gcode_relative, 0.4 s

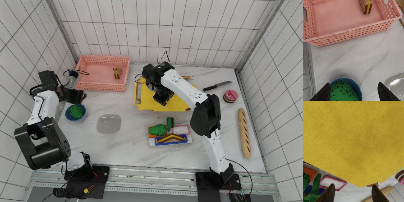R 352 -60 140, 18 -26 -95, 77 -56 30, 51. L 346 395 161, 62 -16 -77, -25 -97 -1, 74. Camera -145 0 856, 56 3 -83, 5 -100 1

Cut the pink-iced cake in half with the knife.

T1 G91 G1 X56.8 Y-46.2 Z5.1 A4.7 B-10.0 C-23.4 S50.4
T2 G91 G1 X0.2 Y0.1 Z0.3 A0.0 B0.0 C0.0 S74.1
